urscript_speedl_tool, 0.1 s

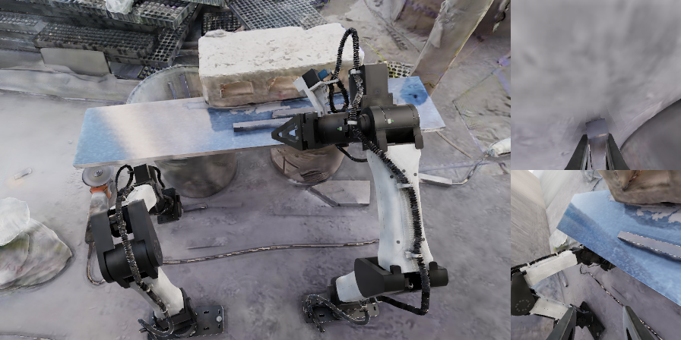R 43 485 389, -86 44 27, 51 64 58, 42. L -272 901 411, 21 94 28, -18 -24 95, 15. Camera 920, -2 85 53, 100 2 0

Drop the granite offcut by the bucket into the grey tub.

speedl(in_tool([0.000, 0.000, 0.000, 0.00, 0.00, 0.00]), a=5) # right
rq_move(142) # right
speedl(in_tool([-0.019, 0.026, -0.068, 0.03, -0.05, -0.02]), a=5) # left
rq_move(255) # left
